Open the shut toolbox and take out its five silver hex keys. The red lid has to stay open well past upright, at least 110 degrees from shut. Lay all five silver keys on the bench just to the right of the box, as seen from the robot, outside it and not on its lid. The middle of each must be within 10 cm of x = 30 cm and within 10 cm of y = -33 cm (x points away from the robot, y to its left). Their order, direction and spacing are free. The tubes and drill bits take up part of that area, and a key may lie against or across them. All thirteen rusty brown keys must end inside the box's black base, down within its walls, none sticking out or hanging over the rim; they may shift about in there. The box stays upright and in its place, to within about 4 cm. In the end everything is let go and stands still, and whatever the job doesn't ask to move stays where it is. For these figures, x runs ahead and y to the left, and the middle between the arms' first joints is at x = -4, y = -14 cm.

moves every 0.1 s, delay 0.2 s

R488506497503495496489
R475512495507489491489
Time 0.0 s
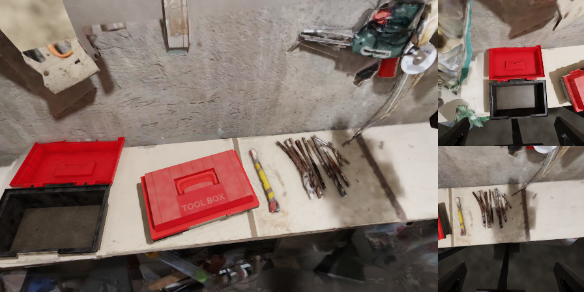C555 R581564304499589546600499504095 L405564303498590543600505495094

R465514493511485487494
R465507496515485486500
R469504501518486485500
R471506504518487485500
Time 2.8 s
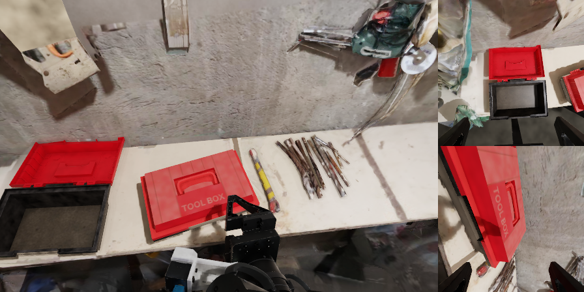C555 R505609286474543587497410544084 L405564303498590543600505495094

R472503499510491498500
R479500499508494499500
R483499501506495501500
R485500502505496502500
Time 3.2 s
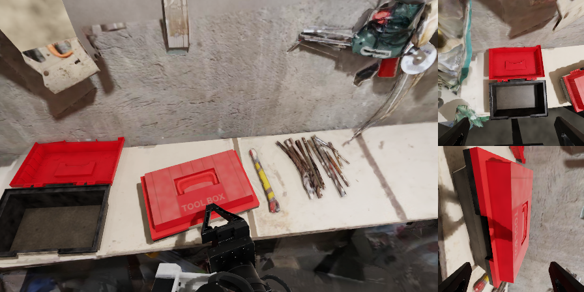C555 R498614286469539587487408537084 L405564303498590543600505495094

R487502503504497501500
R489504502503497501500
R490503502503497501500
R491500502502498502500
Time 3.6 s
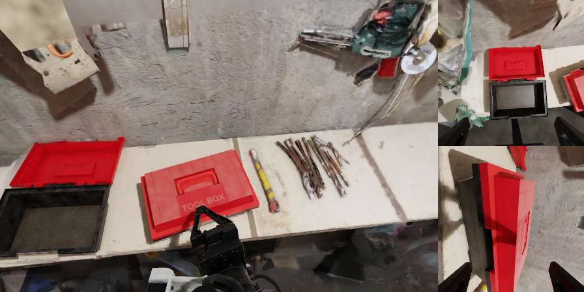C555 R495615286467537587484407533084 L405564303498590543600505495094

R493502503502498502500
R494502504501499503500
R495503504501499503500
R496501504
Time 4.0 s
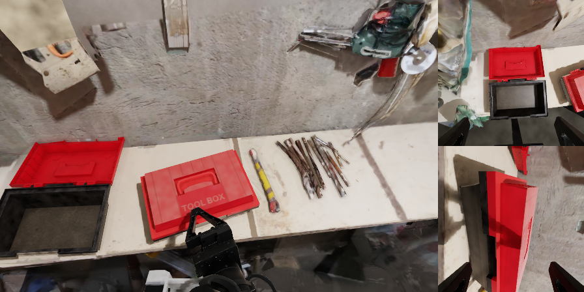C555 R494617287465536587483407532084 L405564303498590543600505495094

R497499503
R497498503
R498498503
R498498502
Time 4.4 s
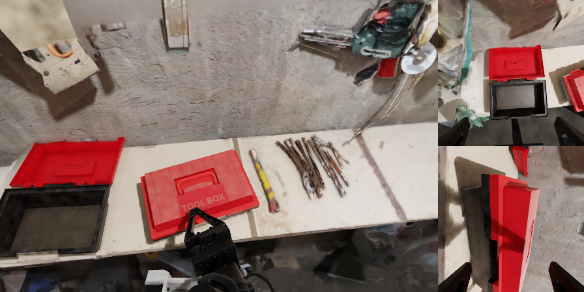C555 R493618287464535587483407531084 L405564303498590543600505495094

R498499502
R499499502
R498499502
R498499502
R498499502
R499499502
R498499502
R499499502
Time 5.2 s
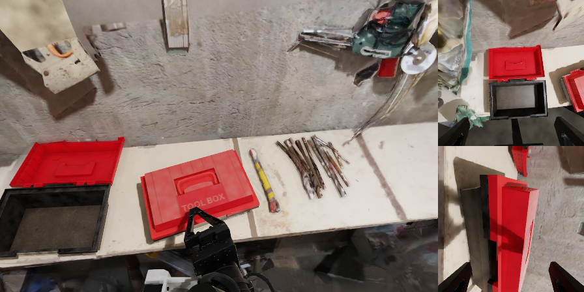C555 R493618287464535587484406531084 L405564303498590543600505495094

hold
hold
hold
R501499504501501501470
R503500506500502501470
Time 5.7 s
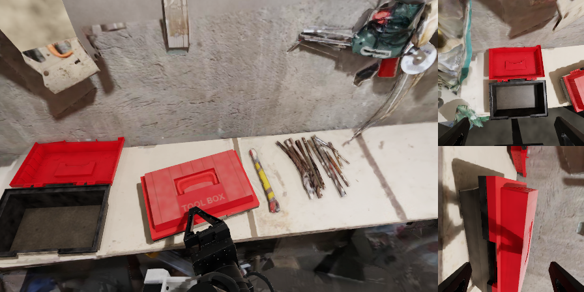C555 R493617287464535587484406531084 L405564303498590543600505495094

R503500505500502501485
R503500505500502501500
R504500506500502500500
R503500505
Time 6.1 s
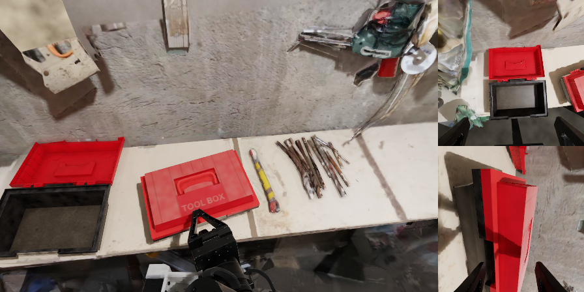C555 R494617289465534587485406531055 L405564303498590543600505495094

R504500506500502500500
R504500506500502500500
R503500505
R504500505500502500500
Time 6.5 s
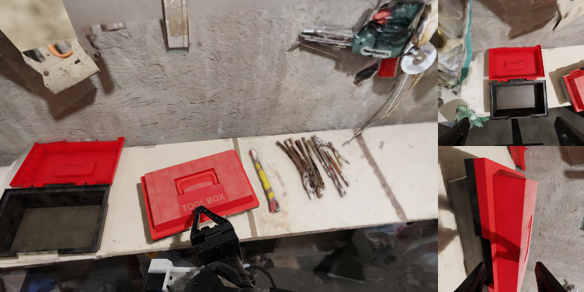C555 R495617291468534588486406531055 L405564303498590543600505495094

R504500505500502500500
R503500505
R504500505500502500500
R504500506500503500500
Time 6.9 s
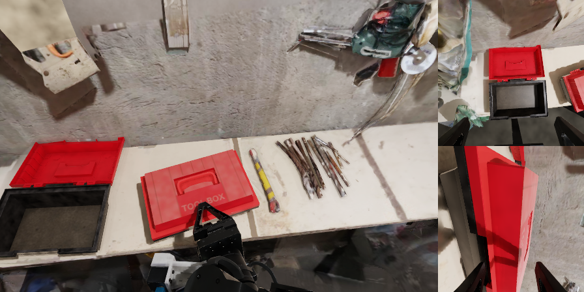C555 R496617292469534589487406532055 L405564303498590543600505495094

R504500505
R504500505
R505499506500503500500
R504499505
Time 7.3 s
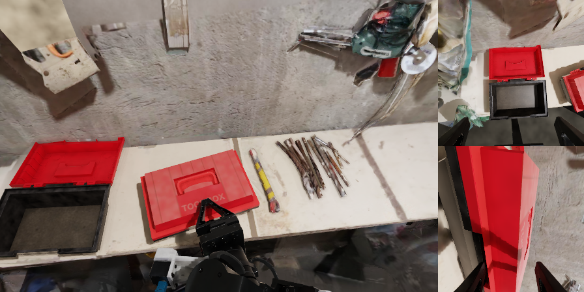C555 R497617294471534589487406532055 L405564303498590543600505495094

R500500500500500500500
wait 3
R498496501501502499487
R496492503501503497487
R493477511501503498493
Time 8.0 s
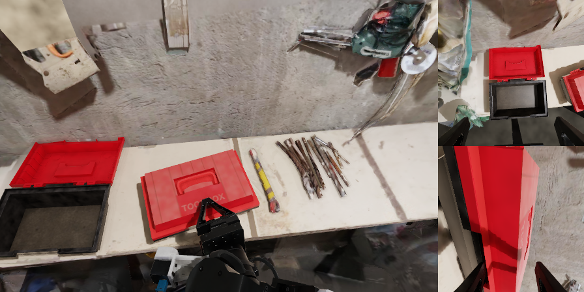C555 R497618294471535589487406532049 L405564303498590543600505495094

R490461518501502501500
R487450527501499504500
R486445530501496505500
R482457534494494501500
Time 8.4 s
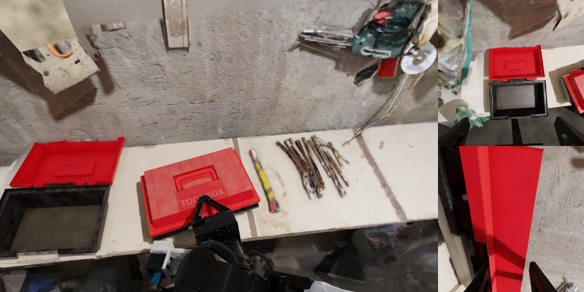C555 R495613298474536589484407533042 L405564303498590543600505495094

R479472535487491497500
R482485525487492495500
R484495522484491494500
R485502521481490493500
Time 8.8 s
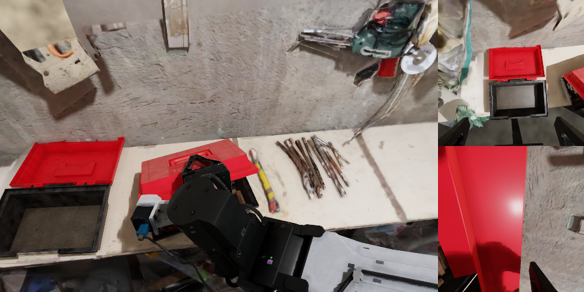C555 R491599312470540587488408538042 L405564303498590543600505495094

R486499519482491495500
R488499525481491497487
R487504526478490497487
R489507518482492497493
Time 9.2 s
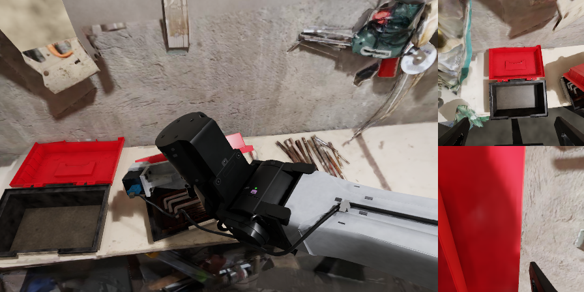C555 R487598321467555577481416551036 L405564303498590543600505495094

R490509518482492498500
R490512518480491497500
R489510516482492498500
R492516519480494497500
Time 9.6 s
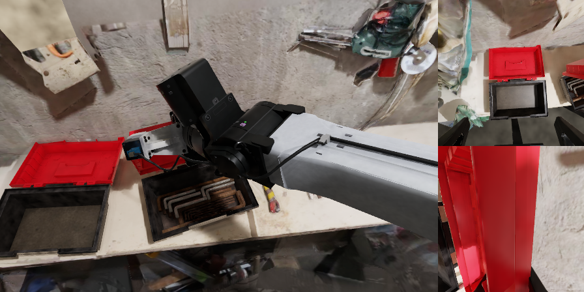C555 R483598332463566566478425563030 L405564303498590543600505495094

R492520518479494496500
R492519513481495496500
R496523507482496495500
R499523500483497494500
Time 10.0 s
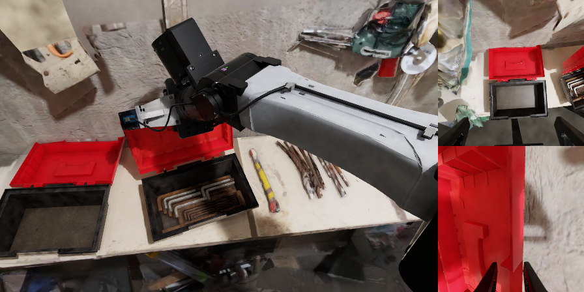C555 R479600344462575555477435572030 L405564303498590543600505495094

R500505491485497495500
R503491484487498495500
R512471466488499496500
R517458453488499497500
